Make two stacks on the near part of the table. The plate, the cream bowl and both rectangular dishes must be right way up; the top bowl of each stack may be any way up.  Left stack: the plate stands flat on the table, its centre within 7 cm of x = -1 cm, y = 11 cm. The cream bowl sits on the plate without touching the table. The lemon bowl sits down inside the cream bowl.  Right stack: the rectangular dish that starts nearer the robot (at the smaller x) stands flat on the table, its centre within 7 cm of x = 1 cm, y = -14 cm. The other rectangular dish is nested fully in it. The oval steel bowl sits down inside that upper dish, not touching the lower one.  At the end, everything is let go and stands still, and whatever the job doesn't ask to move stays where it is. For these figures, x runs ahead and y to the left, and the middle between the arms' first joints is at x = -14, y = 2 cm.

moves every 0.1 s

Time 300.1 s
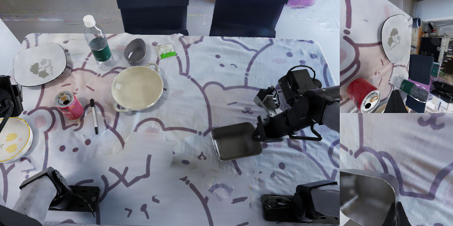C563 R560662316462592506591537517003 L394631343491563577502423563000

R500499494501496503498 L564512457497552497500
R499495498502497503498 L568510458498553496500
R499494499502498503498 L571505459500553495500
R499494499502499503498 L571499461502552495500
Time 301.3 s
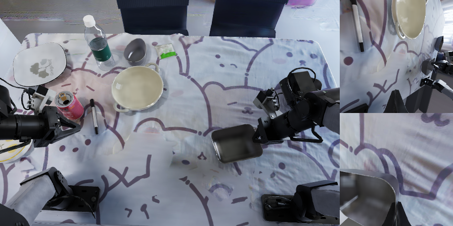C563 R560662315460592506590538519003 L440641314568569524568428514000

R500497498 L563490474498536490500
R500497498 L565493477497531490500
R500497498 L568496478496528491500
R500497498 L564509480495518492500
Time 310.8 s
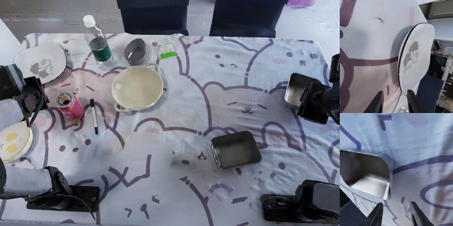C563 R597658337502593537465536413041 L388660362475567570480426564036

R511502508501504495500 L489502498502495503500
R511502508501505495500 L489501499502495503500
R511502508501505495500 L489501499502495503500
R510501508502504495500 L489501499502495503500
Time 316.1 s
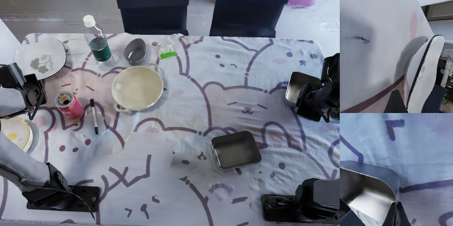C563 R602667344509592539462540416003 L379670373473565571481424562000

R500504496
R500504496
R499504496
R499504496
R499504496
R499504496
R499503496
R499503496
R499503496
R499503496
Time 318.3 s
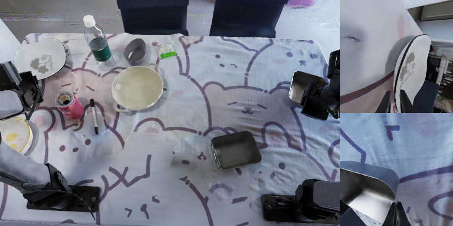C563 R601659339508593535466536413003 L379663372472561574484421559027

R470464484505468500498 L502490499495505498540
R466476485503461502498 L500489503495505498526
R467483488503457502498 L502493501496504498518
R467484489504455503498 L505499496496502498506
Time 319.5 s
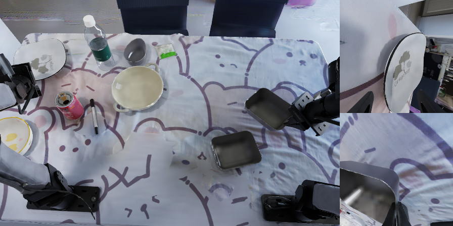C563 R582655323470594516566533432003 L378660374476563574486422561065

R468480492507454505498 L504501494
R469481490506455505498 L504501494
R469481488505455506498 L504501494
R469481488505456506498 L504501494
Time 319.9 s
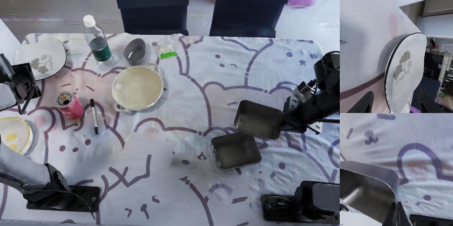C563 R575654319465594502588533467003 L378660374476563574485423562065

R468482486504456506498 L504501494
R468484484504456506498 L503499496
R466491482503461506498 L502498497
R465497480503467506498 L501497498
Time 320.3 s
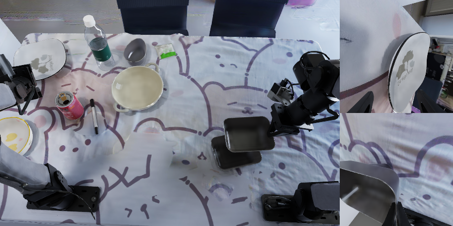C563 R567654315466593488593535506003 L379661373477565572485424563065

R472504485502479505498 L501497498
R480510488501489505498 L501497498
R487506497502496505498 L501496499
R489499505504498505498 L501496499
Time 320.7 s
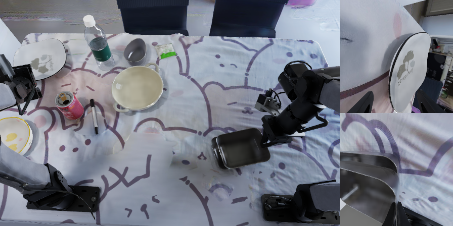C563 R563659309467592481592536516003 L379661373477565572485424563065

R488494509505498505498 L501496499
R488493508505498505498 L501496499
R489493507504498505498 L501496499
R489493507504498505498 L500497499
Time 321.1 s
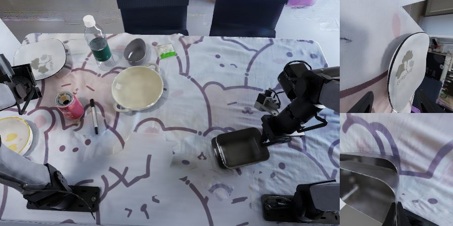C563 R563659309467593481592536517003 L379660373477565572485424563065

R489493506504499505498 L500499498
R489492506504499505498 L500501498
R489492506504499505498 L500502498
R489492506504499505498 L500502498
R489492506504499505498 L500502498
R489492506504499505498 L500502498
R489492506504499505498 L500502498
R489492506504499505498 L501502498
R490492505504499505498 L501502498
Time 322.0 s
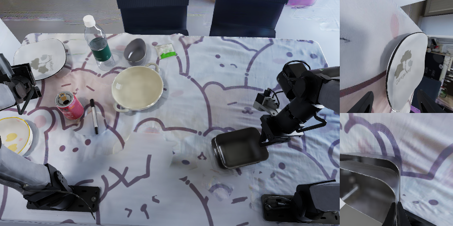C563 R563659310467592482591536518003 L379660373476564573485423563065

R492493505503500504498 L501502498
R494493505503500503498 L500503498
R496494505503500502498 L500503498
R496494505503500502498 L500503498
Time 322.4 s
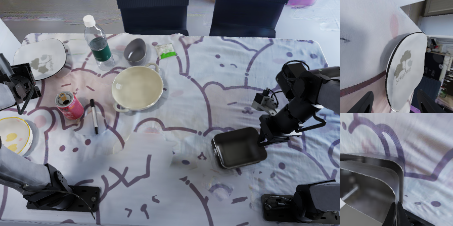C563 R561659310465592482590538519003 L379659373476564573485423562065

R497494505503500502498 L500503498
R497494505503500502498 L500503498
R497494505503500502498 L500503498
R497494505503500502498 L500503498
R497494505503500502498 L500503498
R497494505503500501498 L501503499
R498494505 L501502499
R499496504
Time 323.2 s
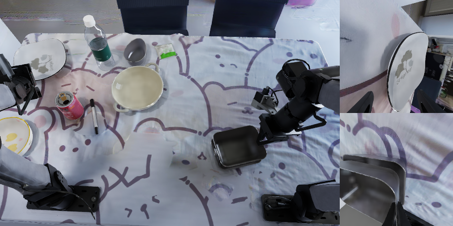C563 R561658311464592483590539519003 L379660372476564573485424563065

R499497502
R499498502
R499498502
R500504501 L499502503
R500511500 L499503507
R500517500 L498506512
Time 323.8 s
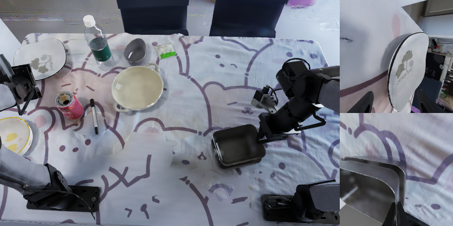C563 R561658312464592485590539520003 L379660372476565572485424563065

R501522497 L496509517
R501521496 L495512521
R501519497 L493509525
R501515497 L492504525504500501495
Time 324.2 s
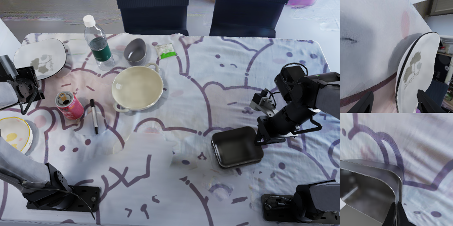C563 R560662312463592487590539521003 L379666374477568569484427567064

R501512496497500499498 L492501524505500501495
R502510495497500499514 L493498521506500501487
R502509495497500499513 L495496518505500501490
R502509494496500499510 L495494516505500501494
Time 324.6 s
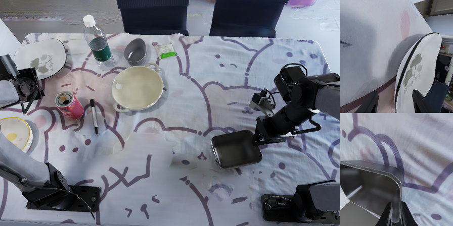C563 R560663312463592487590539521014 L378667375477568570484427566051

R502509494496500499500 L496495516505500501500
R503509493496500498500 L496495516505500501500
R503509494496500498500 L496495516505500501500
R506502495496500498500 L496499515505500501486
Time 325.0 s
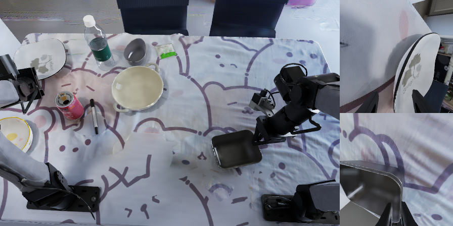C563 R560662312462592487589540521014 L378667376477568570484426566051

R509494496496500498500 L496502514504500501486
R513481498496500498500 L497504511504500501482
R516469499496500498500 L498504509503500500489
R502464504496504498500 L498504507503500500492
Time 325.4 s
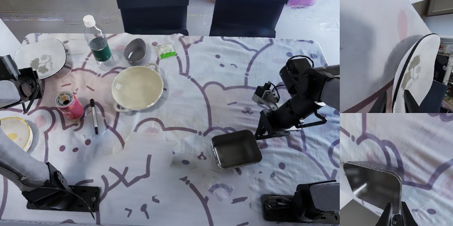C563 R561656316462592490589540523014 L377668377477566571485425564026

R486464504496507498500 L499505504
R463475510496514499540 L500504504502500500475
R446485517497520500540 L500505503502500500476
R438495526498527501532 L500505502501500499492
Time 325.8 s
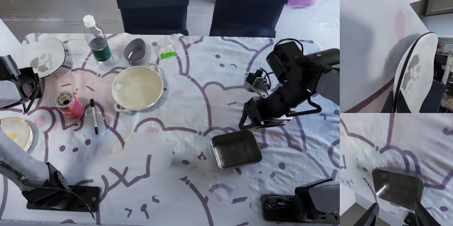C563 R549647319461592493590540519056 L377668378477565572486424563005

R435500539501532501512 L500506501
R434501550504535501507 L500506501
R434500555507536501500 L500506501
R434499559509537501500 L500506501
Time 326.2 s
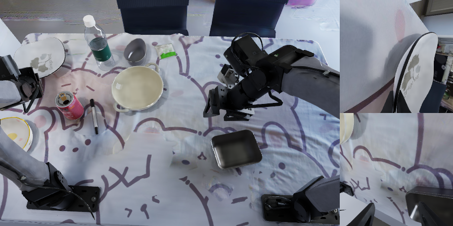C563 R527646328458591503591542499065 L377668378477565572486424563005

R435499560510537501500 L500506501
R434499561510536500500 L500506501
R434500562510534500500 L500506501
R442512557509528500500 L500506501
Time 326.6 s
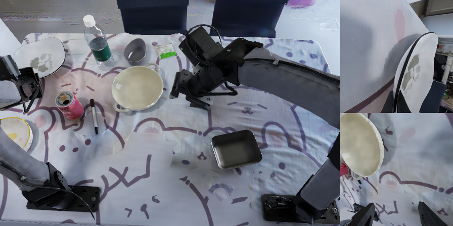C563 R503645341458589518587545480065 L377668378476565573486424563005

R451524552507522499500 L500506501
R472531540505517498500 L500505500
R484531532504513498500 L501505499
R495520522505510498500 L501505498
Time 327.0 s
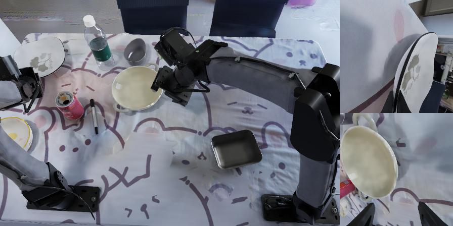C563 R494652349461589523585544471065 L377668379476564573486423563005

R497511519506508499500 L502505498
R498508517505507499500 L501505498
R499508515505506498500 L501505498
R500509514504506498500 L501504498
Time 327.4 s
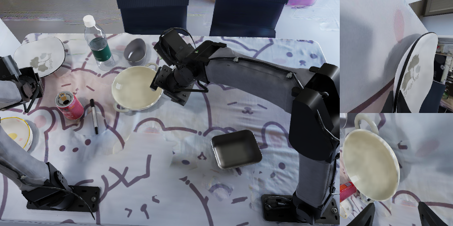C563 R493652350461589524584545470065 L377668379476564573486423562005

R500509514504506498500 L502505498
R500509514504506498500 L502504498
R500509514504506498500 L502504498
R500509513504506498500 L501505498
R500508512504505498500 L501505498
R500505508503503498500 L501505498
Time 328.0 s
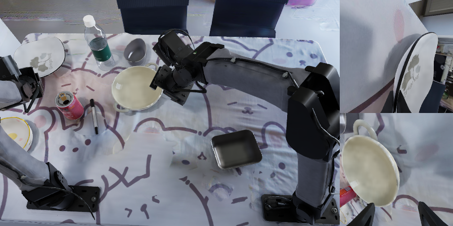C563 R493654352462589527583545468065 L377668379476564573486423562005

R500503506502502499500 L502505498
R500503505 L502505498
R500503505 L502505498
R500503505 L501504498
R500503505 L501505498
R500503504 L502504498
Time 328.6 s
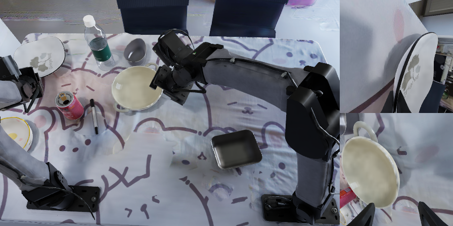C563 R493654352463589528583545468065 L377668379476564573486423562005

R500501504 L502504498
R500501504 L502504498
R500501504 L501504498
R500501504 L502504498
R500501503 L502504498
R500501503 L502504498
R500501503 L501504498
R500501503 L501504498
R500501503 L502496497
R500501503 L502488497
R500501503 L503468496
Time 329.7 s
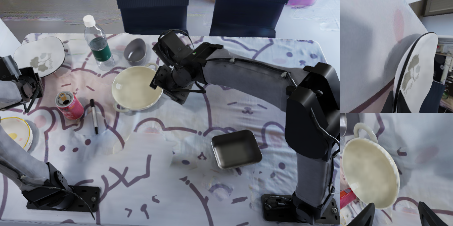C563 R493654352463589528583545468065 L377668379476564573486423563005

R500501502 L503448494
R500501502 L504425493
R500501502 L502404497503500501496
R500501502 L506391495508501504496
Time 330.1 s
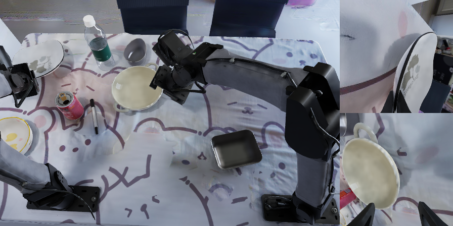C563 R493654352463589528583545468065 L379662374480573565481432571005

R500501502 L510383489512502505496
R500501502 L522403472513509505496
R500501502 L533427458512517505496
L540453452510527504496
